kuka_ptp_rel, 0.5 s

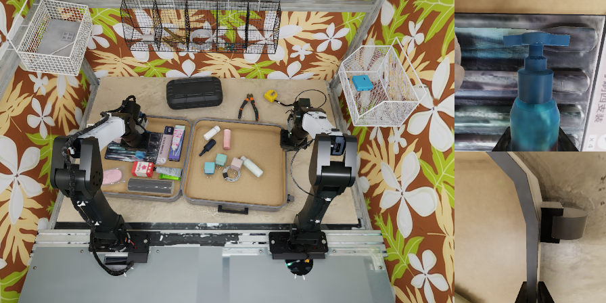R joints -3 107 73 -52 -9 3, 354 -294 52, 7 15 -99, -8 -98 -15, 9. L joints -4 104 67 -43 1 1, 356 281 43, 17 -2 -99, -9 -100 0, 34. Camera -150 -43 958, 47 -2 -88, 0 -100 2

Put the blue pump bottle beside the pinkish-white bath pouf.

R: GRIP(4.6)
L: PTP_REL {A1 -0.11, A2 0.43, A3 0.53, A4 -0.51, A5 -0.20, A6 0.08}
L: GRIP(50.2)
